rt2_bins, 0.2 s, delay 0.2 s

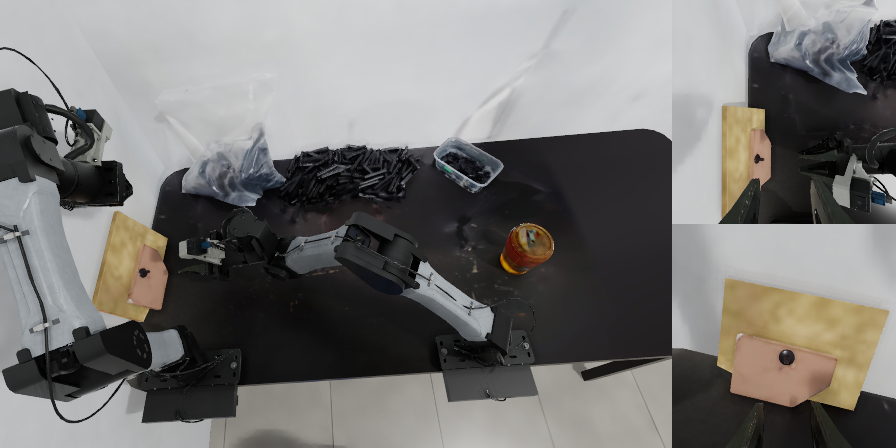R 207 328 108, -6 99 -12, 97 9 24, 33. L 243 369 332, 49 -1 -87, -1 -100 1, 35. Camera -166 12 858, 51 -3 -86, -6 -100 -1

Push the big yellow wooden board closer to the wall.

0 128 128 128 128 128 128 160 128 128 128 128 128 128 158
